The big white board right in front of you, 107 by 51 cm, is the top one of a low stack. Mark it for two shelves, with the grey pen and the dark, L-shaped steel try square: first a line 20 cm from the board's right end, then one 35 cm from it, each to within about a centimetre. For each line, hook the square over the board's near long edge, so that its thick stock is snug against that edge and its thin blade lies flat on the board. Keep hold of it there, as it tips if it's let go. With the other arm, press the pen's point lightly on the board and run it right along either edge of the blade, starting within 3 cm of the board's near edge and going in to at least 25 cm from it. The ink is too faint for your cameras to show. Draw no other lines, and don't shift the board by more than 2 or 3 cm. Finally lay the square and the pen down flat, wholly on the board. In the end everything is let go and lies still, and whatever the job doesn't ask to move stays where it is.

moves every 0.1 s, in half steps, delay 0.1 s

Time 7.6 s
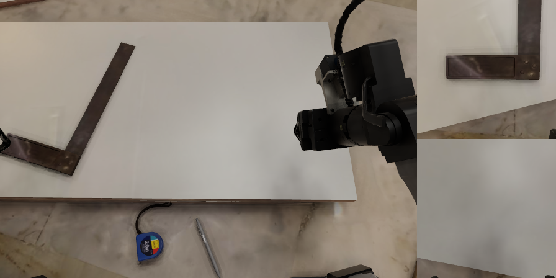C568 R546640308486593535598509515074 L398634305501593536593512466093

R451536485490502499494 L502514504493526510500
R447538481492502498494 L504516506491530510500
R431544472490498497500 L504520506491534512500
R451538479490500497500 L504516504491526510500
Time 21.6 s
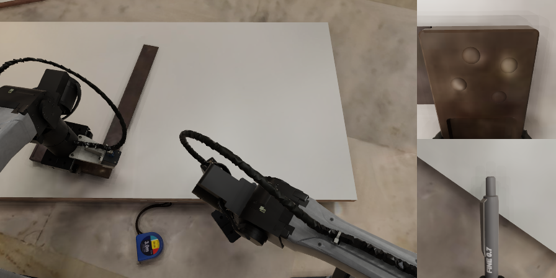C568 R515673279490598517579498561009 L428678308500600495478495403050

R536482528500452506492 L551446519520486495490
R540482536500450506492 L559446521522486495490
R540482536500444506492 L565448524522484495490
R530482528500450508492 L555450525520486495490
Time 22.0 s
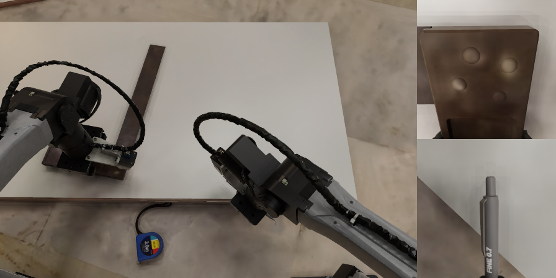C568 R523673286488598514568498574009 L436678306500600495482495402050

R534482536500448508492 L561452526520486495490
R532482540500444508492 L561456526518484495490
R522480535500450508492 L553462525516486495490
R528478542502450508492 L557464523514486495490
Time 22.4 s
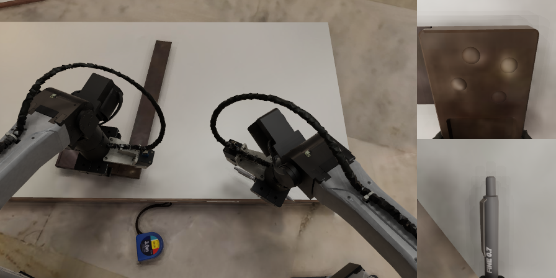C568 R533674296486598510551498586009 L446676306500600497487497401050

R530476544502444508492 L559466523514486495490
R524476535500452508492 L553466525516486493490
R526486536500454508492 L541480526514490493490
R520492527500454508492 L528490528512492493490
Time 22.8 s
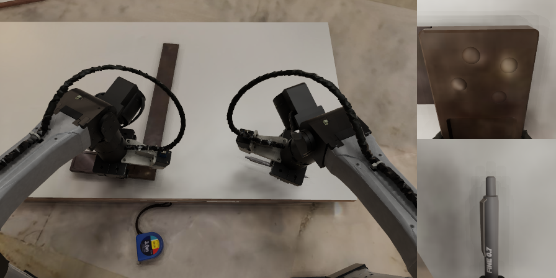C568 R539674304485599508533498594009 L453678304499600496491496401050

R520496527500456508492 L522498529510492493490
R511490517499468510492 L520490529512494493490
R500494508501476510492 L515494523510496495490
R490498501501482510492 L511498515506498494490
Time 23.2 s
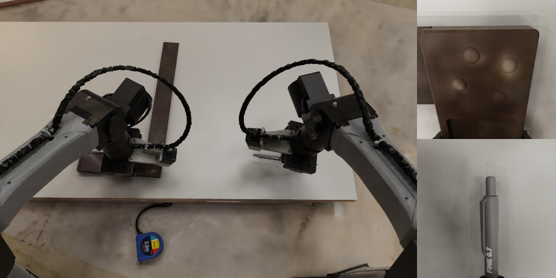C568 R544677308484599504518499598009 L454680307500600497494497400050

R488504501499488510492 L509502513504498494490
R490510499497492510492 L507504510
R490510495498494508492 L504498506
R490508495498496508492 L504498506
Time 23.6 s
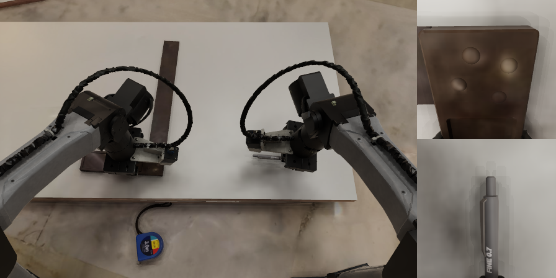C568 R544680309483599504513498599009 L455682308501600498494498400050

R488506495500498508492 L502498504
R488508495500498508492 L502498504
R488508493498498508492 L502498504
R488500495498498508492 L504498504
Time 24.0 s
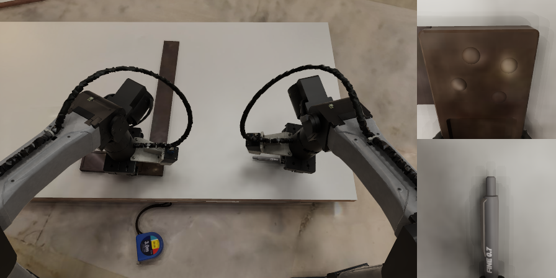C568 R544682310483598505513498599009 L455682308501600498494498400050

R490498491498498508492 L504498502
R493498490496500506492 L504498502
R493498488496500506492 L504498502
R495496488496500504492 L504498502
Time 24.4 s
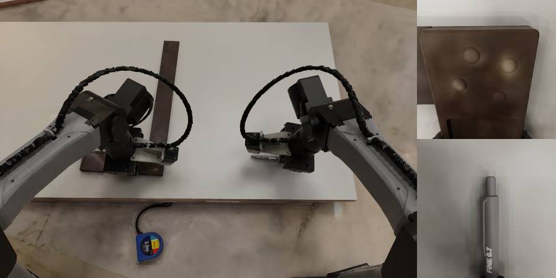C568 R543682310481598505512497599009 L455682308501600498494498400050

R495496488494500504492 L504498502
R497496488494500504492 L504498502
R497496488494500504492 L504498502
R497496488494500504492 L504498502
R497496488494500504492 L504498502
R497496488494500504492 L506498502
R497496488496500504492 L506498502
R497496488 L504498502
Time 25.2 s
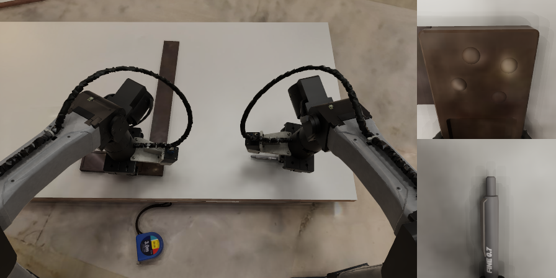C568 R543682310481598505513498599009 L455682308501600498494498400050

R497496490 L504498502
R496496492 L504498502
R496496492 L506498502
R496496494 L504498502
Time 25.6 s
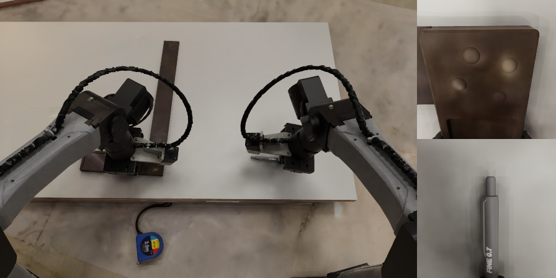C568 R543682310481598504513498599009 L455682308501600498494498400050

R496496494 L504498502
R496496494 L504498502
R496496496 L506498502
R498496496 L506498502
R498496496 L504498502
R498496496 L504498502
R498496496 L504498502
R498496496 L504498502
R498496496 L504498502
R498496496 L504498502
R498494498 L504498502
R500494498 L504498502
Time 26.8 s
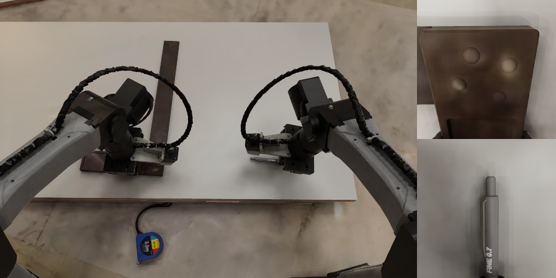C568 R543682309480598503512500599009 L455682308501600498494498400050

R500494500 L504498500
R500494500 L504498500
R500494500 L504498500
R500494502502500500522 L504498502500500498515
R500494502502500500522 L504498502500500498515
R500494502502500500518 L504498502500500498513
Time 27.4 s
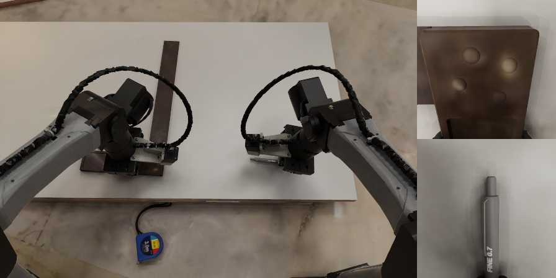C568 R543682308480598502512500599029 L457682308504600499494499400064

R500494504 L494498496
R500494504 L486500493498500508500
R500494504 L484500493497500510500
R500476504 L484480493497500510512
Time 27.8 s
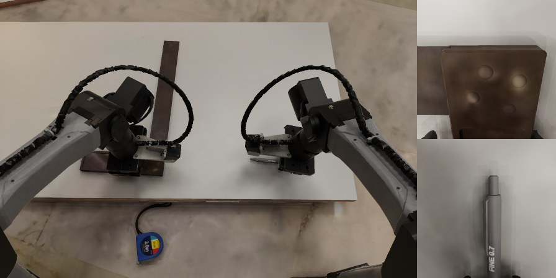C568 R543682308480598502512501599030 L458682309506600500494500400064

R500458504 L484460491497500510512
R502434506503500490500 L484432493497500510524
R504412508505502480500 L484412495500500508518
R510414505504502466500 L481436487494500498509
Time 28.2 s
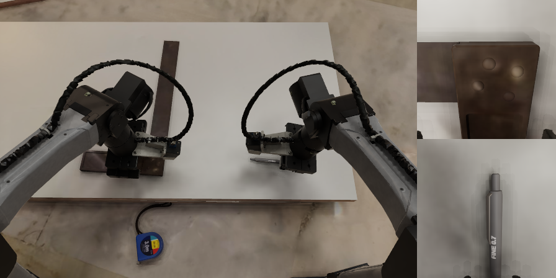C568 R543676309482598502513500599030 L458675311507600501494502400092

R514430493501504454500 L477468479487500487500
R521442487501506446505 L475486475485500475500
R529448490501508444505 L479492479488502467500
R528466496501510454500 L487490481494504474500
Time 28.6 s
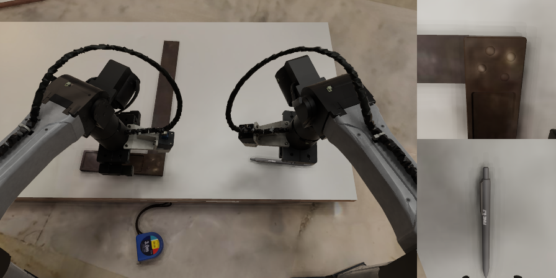C568 R543664309502600505510495599034 L456672309518598496497496400093

R528478500499510456500 L499484488498506466500
R526486499497508456500 L502484492500506460500
R518500503494504464500 L498488492499506454500
R514512503494504474500 L498486496501506454500
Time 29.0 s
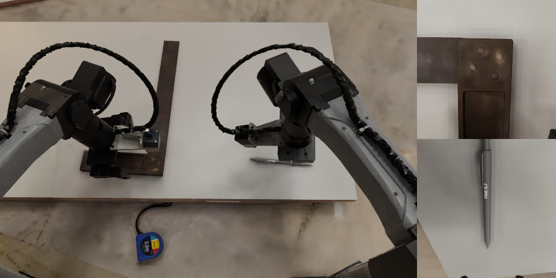C568 R545662308519598502511496599034 L455671308537593495497496400093

R512514503495504484500 L504486496502508464500
R508508504499502488500 L508490494502508462500
R504502504500502492500 L506496492502506458500
R504502504500502492500 L502502492502504468500
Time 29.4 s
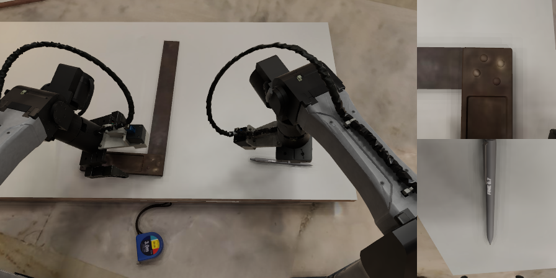C568 R546663308524597500512498599034 L455671308555583494495496400093

R502502504500502492500 L502504494503504480500
R502502506500502492500 L506502496505506490500
R502502506500502494500 L502506494504506496500
R502502506500502494500 L500504492
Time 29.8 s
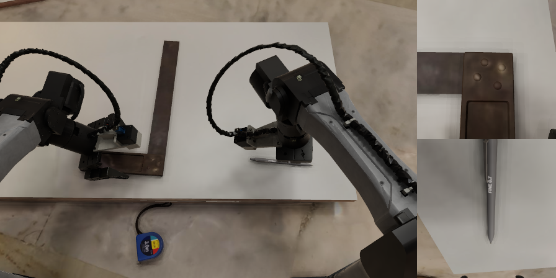C568 R546663308524597499512498599034 L455673309562578495495498400093

R502500506502502494500 L498502492
R502500506502500494500 L496500492
R502500506502500494500 L495500490
R502500506500502494500 L497500490
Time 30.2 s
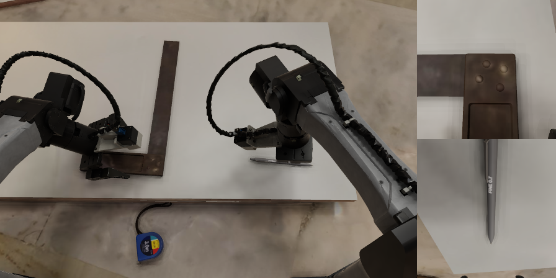C568 R546663308524597499512498599034 L456673309563577496494500400093

R500500506502500494500 L497500488
R500500506502500494500 L497500488
R500500508502502494500 L495500488
R500500508502502494500 L495500488
R500500508502500494500 L495500488
R502500508502500494500 L495500488
R500500508502500494500 L495500488
R500500508502500494500 L497500488
R500500508502500494500 L497500490
R500500508502500494500 L496500492
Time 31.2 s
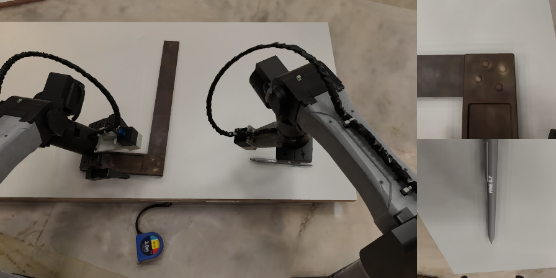C568 R546663308524597499512498599034 L456673309563577496493500400093

R500500508502500494500 L496500494
R500500506 L496498496
R500498504 L496498496
L496500496
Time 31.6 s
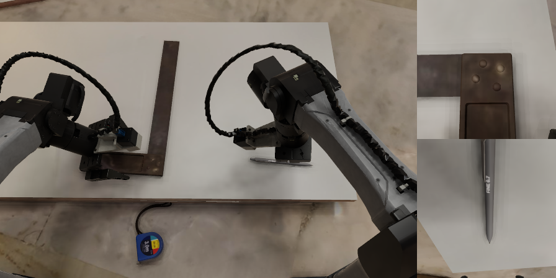C568 R546664308526597499512498599034 L455673308563577495493499400093

L498500498
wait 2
R498516502 L496512498
R498536500498500500500 L494524498
R498560500 L494530498
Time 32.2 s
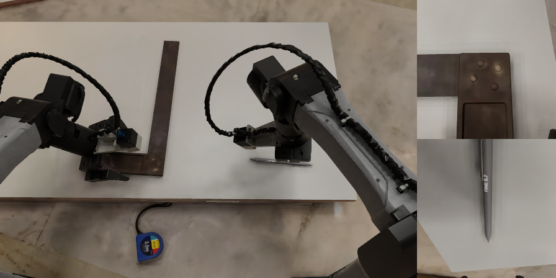C568 R546664308527596500512497599034 L455674307563578494493498400093

R498572500496498500500 L498526504
R496566506 L500520508
R493558510 L499518510
R493548510 L500518508
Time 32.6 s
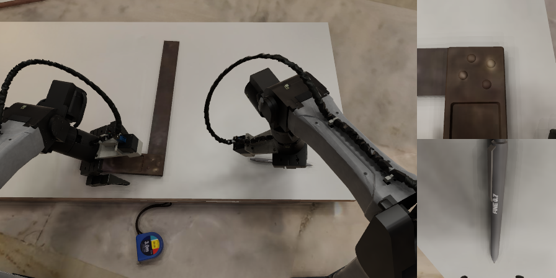C568 R547673307528596497512500599034 L455677306563578494493498400093

R494542508 L500518508
R496538506 L500518508
R496534506 L498516506
R496530502 L498518506
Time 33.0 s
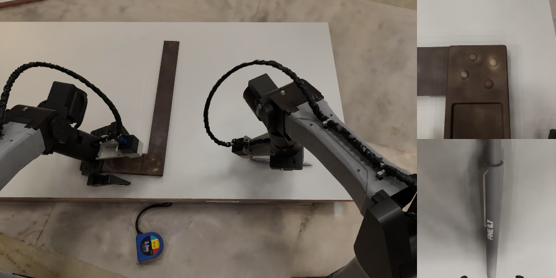C568 R546678308528596498512499599034 L455678307563578495493499400093

R498530502 L498516504
R498530500 L498514506
R498530500 L498514506
R498524500 L498514504
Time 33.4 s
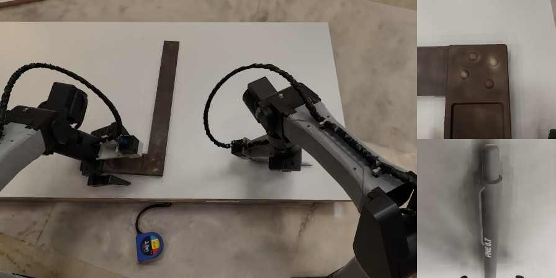C568 R546681309527596498512498599034 L455679307563578495492499400093

R498520500 L498514504
R500514498 L498514504
R500514496 L498514504
R500514496 L498512504
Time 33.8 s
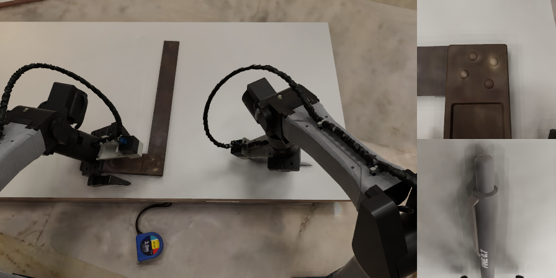C568 R546681309527596499512498599034 L455679307563578495492500400093

R500514496 L498512504
R500512496 L498512504
R500512496 L498510502
R500512496 L498510502
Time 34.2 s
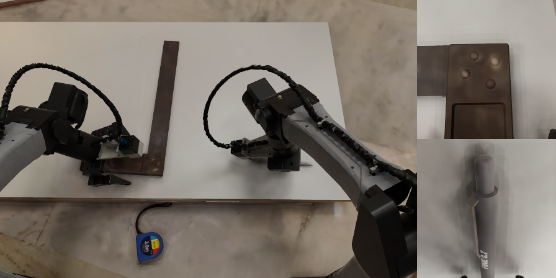C568 R546682309527596499512498599034 L455679307563578495492500400093

R500512496 L498508502
R500512496 L498508502
R500512496 L498508502
R500508498 L498508502
R500506498 L498508502
R500506498 L498508502
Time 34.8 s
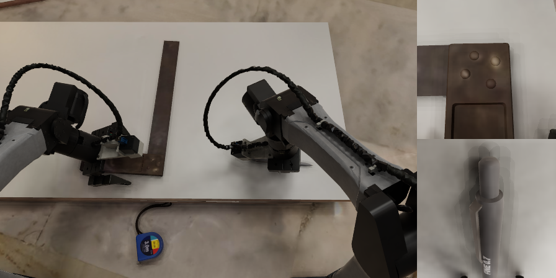C568 R546682309527596498512498599034 L455680307563578494492499400093

R500506498 L498504502
R500506498
R500506498
R500506498
R500506498
R500506498
R500506498
R500506498
R500504498500498500490 L500500502500500500480
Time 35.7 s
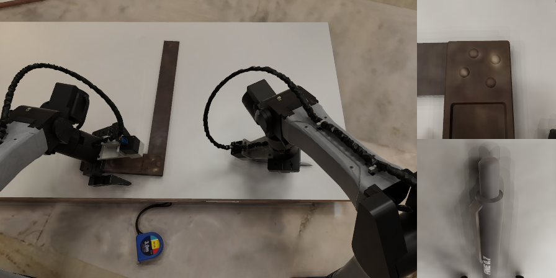C568 R546682309527596498512498599034 L455680307562578494493498400093

R500504498500498500490 L500500502500500500480
R500504502500498500470 L500500502500500500460
R500504504502498500475 L500498502500500500460
R500504504502498502492 L500498502500500500460
